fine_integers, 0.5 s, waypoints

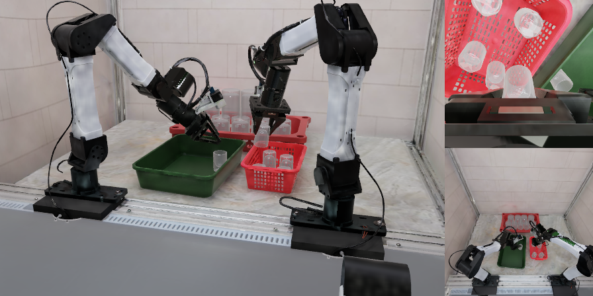R 273 -96 140, 20 23 -95, -44 89 13, 40. L 284 44 107, 26 -74 -62, 95 31 3, 59. Camera -870 -264 489, 92 23 -33, 24 -97 0
27307,-9550,14039,-6287,28137,2714,3978,28392,4401,10662,13704,18643,-6332,5890

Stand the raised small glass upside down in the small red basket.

26947,-10989,12272,-6799,28093,873,2862,27618,4667,9392,13880,19075,-6583,5832
